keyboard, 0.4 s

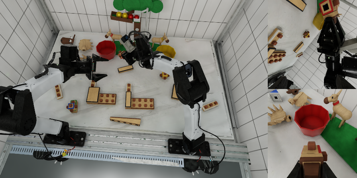R -45 713 613, -61 56 56, 67 0 74, 30. L -136 661 480, 85 43 32, 15 -77 62, 75. Camera 847, 1 88 48, 100 -1 0

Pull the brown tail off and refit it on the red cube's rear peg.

R> d53 f3 s14 k6 q15 l18 x30 L> r1
